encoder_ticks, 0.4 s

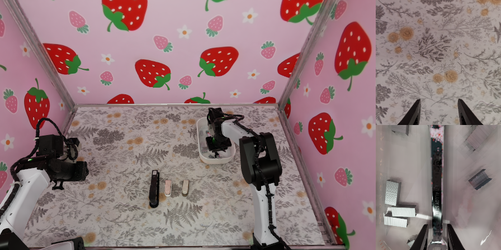R joints 15 127 94 -46 0 0, 448 -192 21, 18 5 -98, 24 -97 0, 25. L joints 10 70 53 -50 4 9, 272 344 141, 41 0 -91, 1 -100 0, 49. Camera -121 -59 885, 64 0 -77, -1 -100 0
2214,3487,3119,1520,2050,2053,25,2161,2842,2654,1481,2088,2153,49

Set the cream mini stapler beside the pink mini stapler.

2234,3377,3184,1369,2064,2146,44,2161,2842,2654,1481,2088,2153,50
